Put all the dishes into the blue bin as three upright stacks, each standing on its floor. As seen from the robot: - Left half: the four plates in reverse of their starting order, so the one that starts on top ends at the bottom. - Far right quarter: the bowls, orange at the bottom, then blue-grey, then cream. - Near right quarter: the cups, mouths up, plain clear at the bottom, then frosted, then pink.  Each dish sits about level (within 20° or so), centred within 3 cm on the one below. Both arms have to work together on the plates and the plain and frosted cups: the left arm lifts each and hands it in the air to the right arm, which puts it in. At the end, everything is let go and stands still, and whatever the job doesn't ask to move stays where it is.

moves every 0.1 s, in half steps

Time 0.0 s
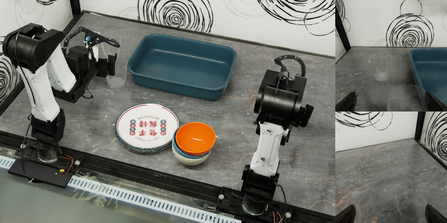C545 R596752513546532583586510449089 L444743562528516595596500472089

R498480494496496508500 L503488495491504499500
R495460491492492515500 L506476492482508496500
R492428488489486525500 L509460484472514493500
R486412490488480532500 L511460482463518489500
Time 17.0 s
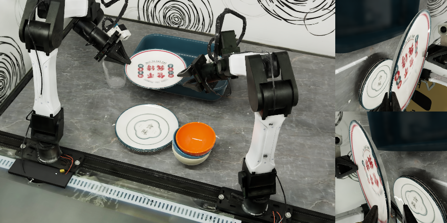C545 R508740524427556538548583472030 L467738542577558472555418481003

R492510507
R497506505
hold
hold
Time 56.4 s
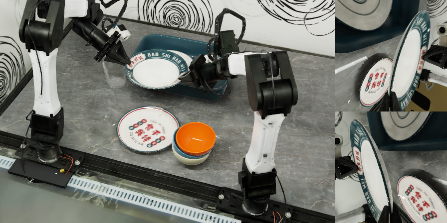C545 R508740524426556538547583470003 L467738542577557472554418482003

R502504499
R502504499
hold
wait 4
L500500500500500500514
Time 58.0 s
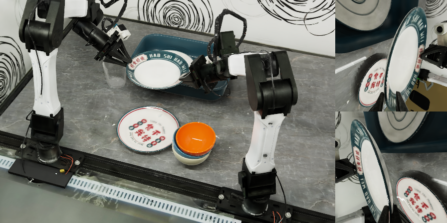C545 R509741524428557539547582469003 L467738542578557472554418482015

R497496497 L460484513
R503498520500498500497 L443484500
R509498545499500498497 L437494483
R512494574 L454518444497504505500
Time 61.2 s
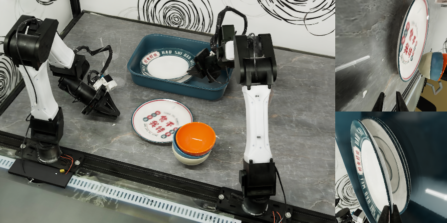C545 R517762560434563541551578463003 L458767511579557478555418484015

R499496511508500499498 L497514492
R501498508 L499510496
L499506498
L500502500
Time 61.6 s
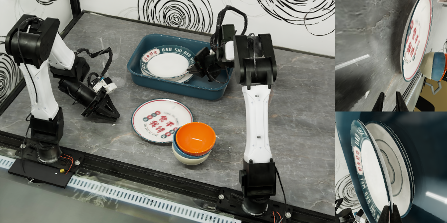C545 R517761561434562543551579465003 L458768511579557477555418485015

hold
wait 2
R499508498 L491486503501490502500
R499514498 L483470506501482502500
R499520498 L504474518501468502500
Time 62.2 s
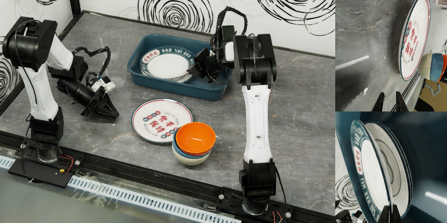C545 R517763561434562542551579465003 L457766511580557482556418487015

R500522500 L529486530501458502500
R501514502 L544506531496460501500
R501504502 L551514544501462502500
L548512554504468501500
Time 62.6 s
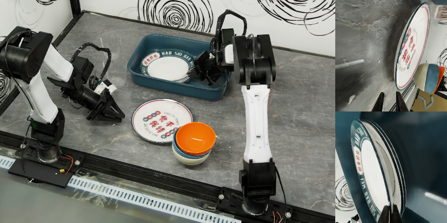C545 R517765561434562542551579465003 L463767509581557489557418499015

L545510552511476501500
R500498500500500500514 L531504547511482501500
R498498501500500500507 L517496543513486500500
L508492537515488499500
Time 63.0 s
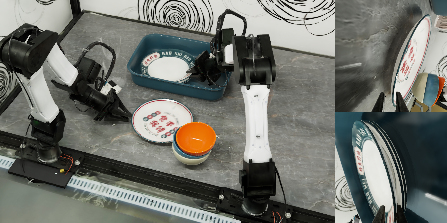C545 R517765561434561543551579466011 L467769512582557494558418503015

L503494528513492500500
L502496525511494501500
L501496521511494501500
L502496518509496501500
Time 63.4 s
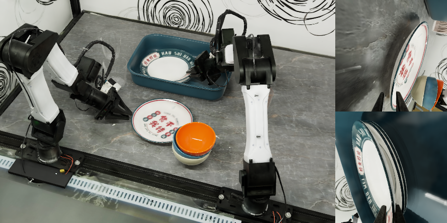C545 R517765561434561543551579466010 L468769514582558497558418503015

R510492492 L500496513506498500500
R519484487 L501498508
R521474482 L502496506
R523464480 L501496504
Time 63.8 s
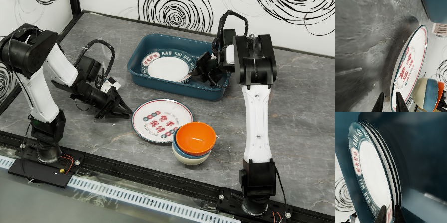C545 R519766560435563542552578464010 L468769515582558499558418502015

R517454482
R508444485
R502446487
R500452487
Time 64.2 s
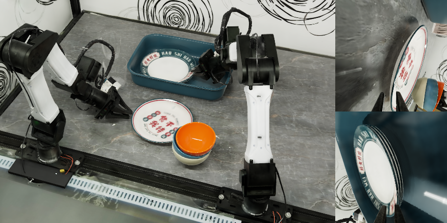C545 R520762560435563543552578465010 L468769515582558499558418501015

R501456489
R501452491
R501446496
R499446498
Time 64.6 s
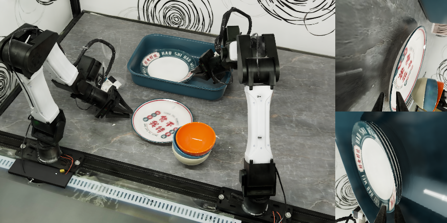C545 R520762558435564541552577463010 L468768515582558499558418500015

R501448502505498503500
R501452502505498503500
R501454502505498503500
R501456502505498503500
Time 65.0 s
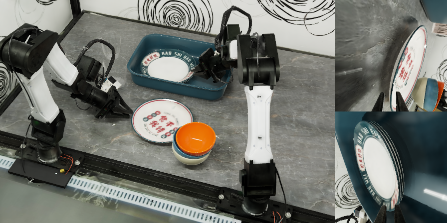C545 R520761558434564541552577463010 L468768515582558499558418501015

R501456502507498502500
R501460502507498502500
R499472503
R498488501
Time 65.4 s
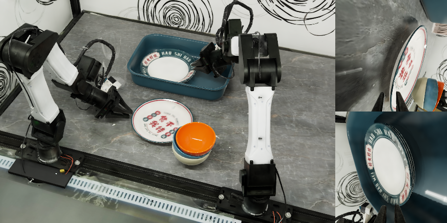C545 R520755559433561542551579466010 L468768515582558499558418501015

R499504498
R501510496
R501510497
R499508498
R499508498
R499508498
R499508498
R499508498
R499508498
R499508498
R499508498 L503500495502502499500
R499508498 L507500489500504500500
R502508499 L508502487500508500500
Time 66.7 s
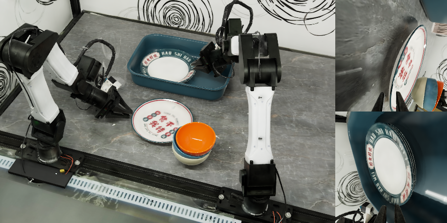C545 R520754559433561542551579466010 L468768515582558498558418501015

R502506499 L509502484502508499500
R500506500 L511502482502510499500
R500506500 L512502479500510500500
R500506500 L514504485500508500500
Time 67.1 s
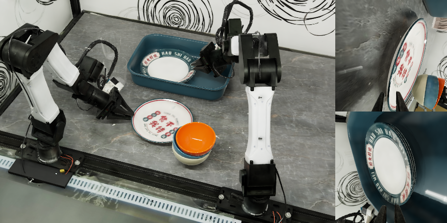C545 R520754559433562542551579466010 L469768513582558495558418498015

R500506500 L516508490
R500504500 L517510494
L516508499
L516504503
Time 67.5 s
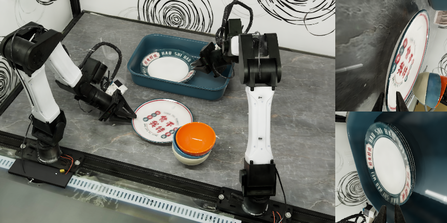C545 R520755559433562542551579466010 L471769511582557492557418497015

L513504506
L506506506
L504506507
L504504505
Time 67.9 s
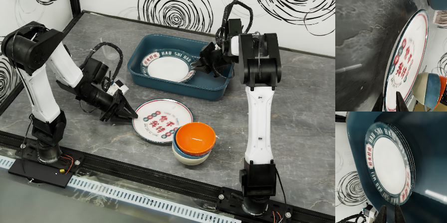C545 R520755559433562542551579466010 L472769511582557492557418498015

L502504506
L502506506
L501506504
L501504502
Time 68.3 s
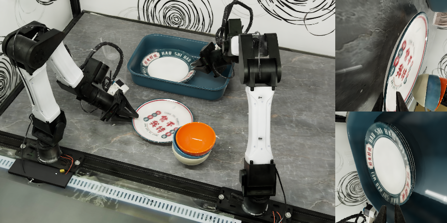C545 R520755559433562542551579466010 L473769512582557493557418497015

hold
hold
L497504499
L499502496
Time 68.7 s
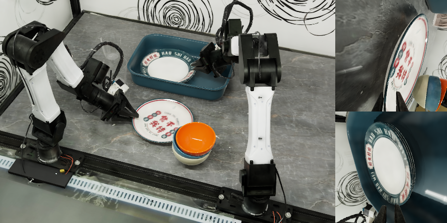C545 R520755559433562542551579466010 L473770512582557494557418497015

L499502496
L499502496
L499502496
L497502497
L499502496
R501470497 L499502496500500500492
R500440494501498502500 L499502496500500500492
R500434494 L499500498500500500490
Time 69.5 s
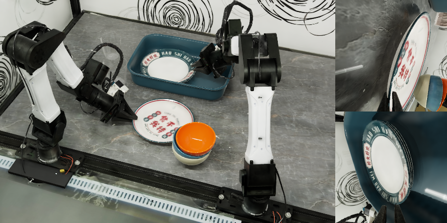C545 R520755558433563540551578464010 L472770511581558494558418498005

R497420472505496503506 L501496504502500499494
R492410446508496504506 L501496504
R490404421510494505500 L501496504
R490416434508494506500 L501496504
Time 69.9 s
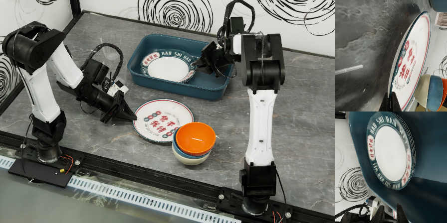C545 R521748551433562540551578464015 L472770511581558494558419498003

R488430434508494506507 L501496504
R485446425506494504507 L501496504
R482454405504494505500 L501496504
R482446428508494506500 L501496504
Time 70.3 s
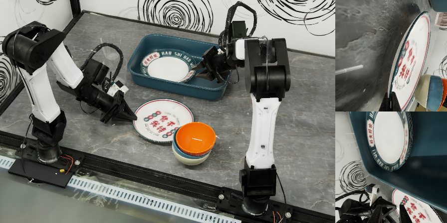C545 R520745538432562539551578464021 L472770511581558494558419498003

R481438432513494506507 L503496501
R481442431513494506507 L503496501
R481448413509494508500
R483452436508494506500
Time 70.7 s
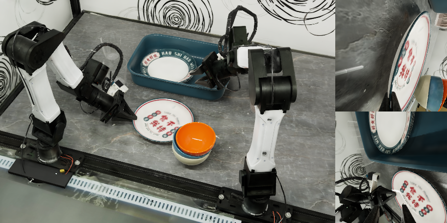C545 R518741527431561539551579467027 L472770512581558494558419497003

R485452450508496506500 L502486499
R486460452506496506500 L502474499
R488470458504496505500 L501446502
R488470472504496505500 L499424503
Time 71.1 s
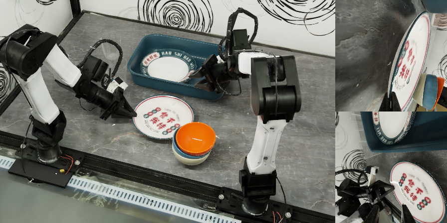C545 R518738521430559539551580469027 L472765512582558495557418496003

R492472488504496505500 L494412500
R492476490 L491444492494502502498
R492476490 L485454494489504504498
R492476490 L483454499485506507498
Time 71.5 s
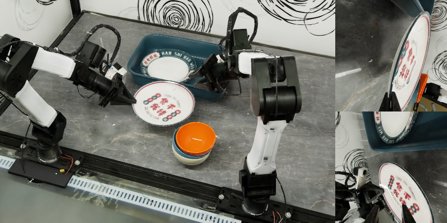C545 R517737521429559539550581470027 L472754514581558497558418495003

R495478491 L486428509489508504498
R496482493 L494434506495510497498
R497490497 L492454520494518496498
R497496499 L488476534490524497498
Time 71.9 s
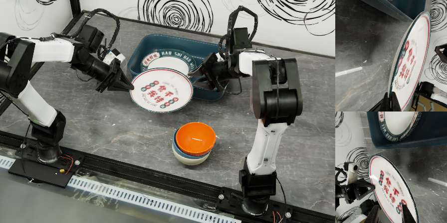C545 R517735519428557539549582471027 L470744520580559495559420494003

L488478557490528497498
L495478540494526496498
R501498504 L495476529495530491498
R501498504 L494480521493528492498
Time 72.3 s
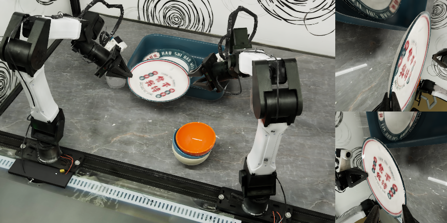C545 R516735519428558539549582470027 L469742531578561487560421488003

R499496504 L494484527490526491498
R501498504 L495486523490520491498
R501496504 L497486510489518491498
R501498504 L498486501489514491498
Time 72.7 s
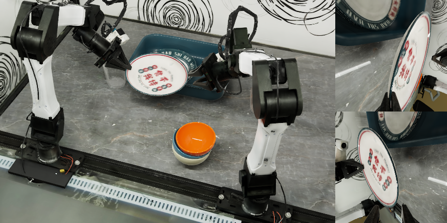C545 R516735519428557539549582471027 L468740538576562481559422482003

R501498502 L499486498488512489498
L499488498486510490498
L500490500486508490498
L501490502486506490498
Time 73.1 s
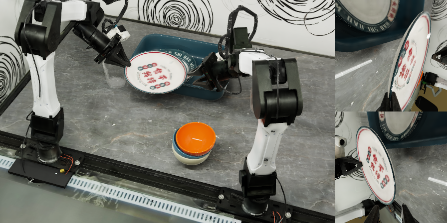C545 R516735520428557539549582471027 L467740541575562478558422478003

L502490499486506490498
L503490501484506491498
L503490497484504491498
L503492490484502491498
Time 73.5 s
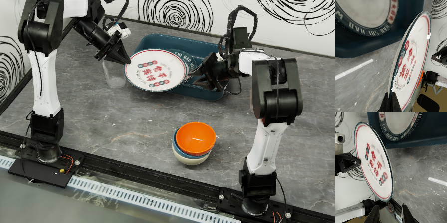C545 R516735520428557539549582471027 L467739544575562476558422476003

L501492485484500491498
L504492486484500491498
L504492486484500491498
L504492488484500491498
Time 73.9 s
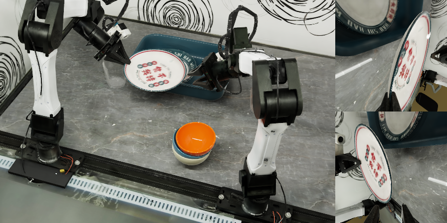C545 R516735520428557539549582471027 L467739543575561475557421478003

L503494490487498492498
L504494492492498494498
L503496495
L501498497
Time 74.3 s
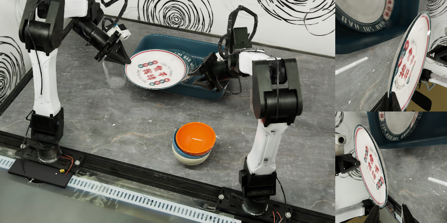C545 R516735520428557539549582471027 L467738542577558473554418481003

hold
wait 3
R485506507
R475510513
R474512515498502501500
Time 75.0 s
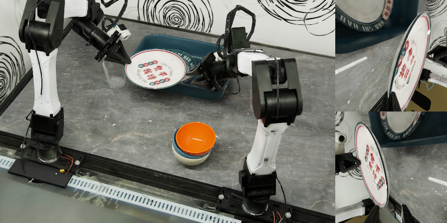C545 R514735519427557538549582472027 L467738542577557473554418481003

R475518519
R481522523
R482520523
R486516522
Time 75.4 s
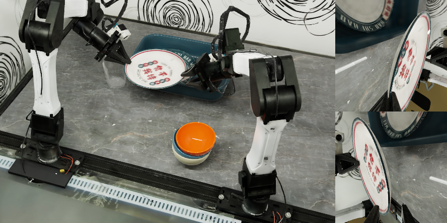C545 R511736521427557538549582471027 L467738542577557473554418482003

R488514521
R486514522
R484516520
R486516520
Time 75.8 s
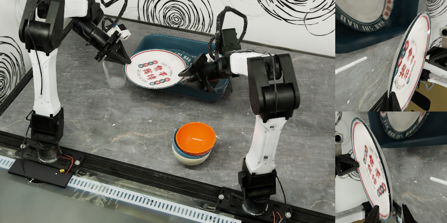C545 R509737522427557538549582471027 L467738542577557473554418482003

R491514518
R495510516
R498510513
R498510511
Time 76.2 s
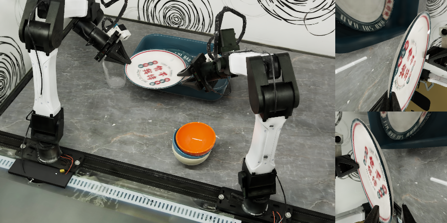C545 R508738522427557538549582471027 L467738542577557472554418482003

R498510511500502500490
R498510511500502500490
R497510510500502500484
R497504505500502500486
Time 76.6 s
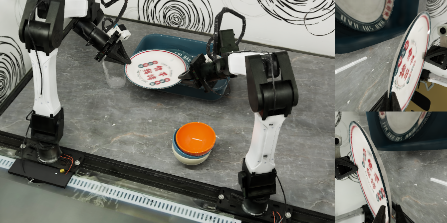C545 R508739524427557539549582470008 L467738542577557473554418482003

R499500503500500500490
hold
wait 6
L501500497500502500514
L501500497500502500514
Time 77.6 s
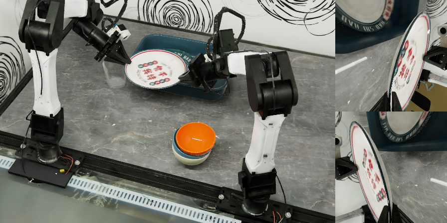C545 R508739524428557539549582470004 L467738542577557473554418482010

L499500498500502500510
R500494500
R498492501
R498492501
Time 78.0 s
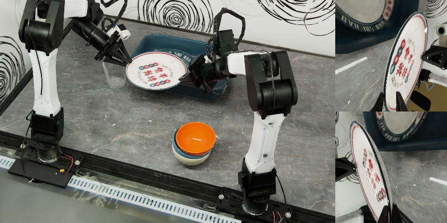C545 R508740524428558538549581468004 L467738542577557473554418481015

R498492501
R498492501
R498492501 L481486506
R498492501 L463472515
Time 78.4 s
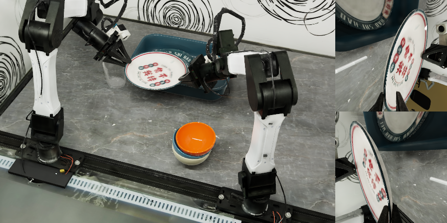C545 R508740524428558538549581469004 L466737542577557472554418481015

R505494526504500499497 L450472526508500504500
R512498549501502497497 L445480531515502508500
R516502573501504497497 L453502524522504514500
R524514583498504494497 L463516521527506518500
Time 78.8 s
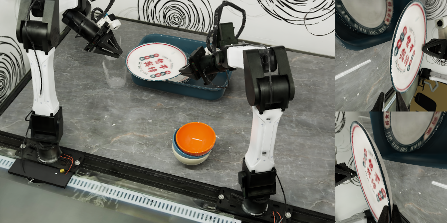C545 R509737533428557541548582470004 L459733546577560477555420476015

R526522576496502493497 L467522522532506521500
R523522575494502494497 L469522527539506521500
R523520575494502494497 L467520532542504519500
R522520573494500494497 L467520534542502519500
